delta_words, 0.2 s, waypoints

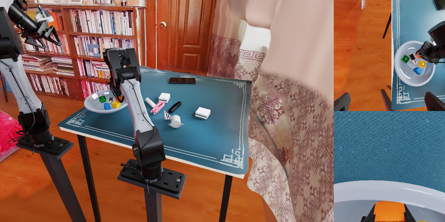R -247 498 895, -4 100 8, 60 9 -79, 29. L -509 212 874, 35 82 45, 92 -21 -33, 95. Camera 515, 0 54 84, 100 0 0

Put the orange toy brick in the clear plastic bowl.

R left 1 down 9 near 1 tipright 1 close 6 L right 0
